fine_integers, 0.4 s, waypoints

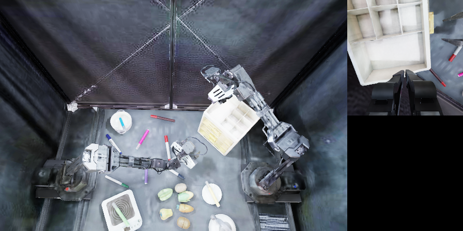R 303 -219 321, 3 1 -100, -60 80 -1, 0. L 167 -125 67, 59 -65 -49, 75 67 2, 62. Camera -171 4 1134, 44 -2 -90, 2 -100 3
30284,-21862,32124,-9791,29521,20,0,16680,-12526,6750,8757,19261,-4911,6220

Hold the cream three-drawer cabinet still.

30866,-24803,28963,-9585,29796,-34,0,19104,-16615,7801,7658,18173,-5293,6220
